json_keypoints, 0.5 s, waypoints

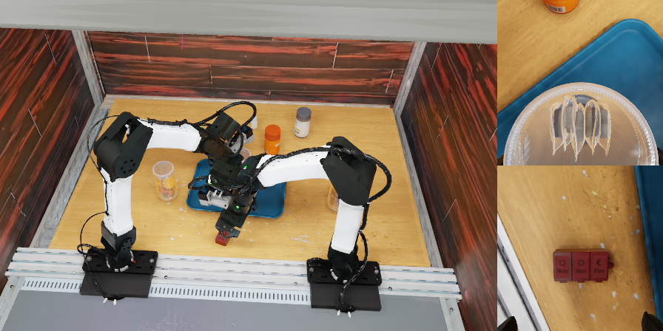R 106 6 86, 8 24 -97, 95 -30 0, 91. L 325 6 92, 40 -38 -84, -68 -73 1, 91. Camera -606 -72 1093, 68 3 -73, 5 -100 1
{"right": {"points": [96.6, -22.3, 202.4, 52.9, 23.3, 86.1, 159.1, -10.6, 86.4]}, "left": {"points": [277.6, 51.5, 192.5, 287.4, -34.7, 92.6, 363.3, 46.7, 91.8]}}

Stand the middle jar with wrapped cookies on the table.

{"right": {"points": [96.6, -22.3, 202.4, 52.7, 23.4, 86.1, 159.5, -10.7, 86.4]}, "left": {"points": [291.5, 39.8, 173.5, 303.5, -48.3, 75.3, 380.0, 33.7, 75.1]}}
